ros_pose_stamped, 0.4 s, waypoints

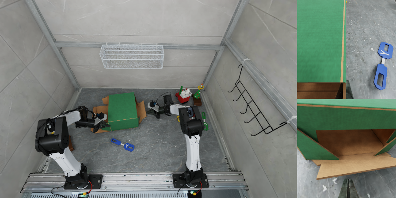R 439 -62 53, 9 91 -41, 99 -5 10, 0. L 313 207 83, 12 -87 -49, -99 -15 2, 2. Camera -124 -42 876, 65 -2 -76, -1 -100 2
right_pose: {position: {x: 0.4391, y: -0.0620, z: 0.0532}, orientation: {x: -0.590, y: -0.597, z: -0.421, w: 0.343}}
right_gripper: {position: 0.0000}
left_pose: {position: {x: 0.3129, y: 0.2068, z: 0.0831}, orientation: {x: 0.655, y: -0.560, z: 0.380, w: 0.337}}
left_gripper: {position: 0.0024}

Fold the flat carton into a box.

right_pose: {position: {x: 0.4259, y: -0.0600, z: 0.0315}, orientation: {x: -0.602, y: -0.584, z: -0.395, w: 0.375}}
left_pose: {position: {x: 0.3129, y: 0.2076, z: 0.0735}, orientation: {x: 0.661, y: -0.570, z: 0.363, w: 0.327}}
left_gripper: {position: 0.0000}
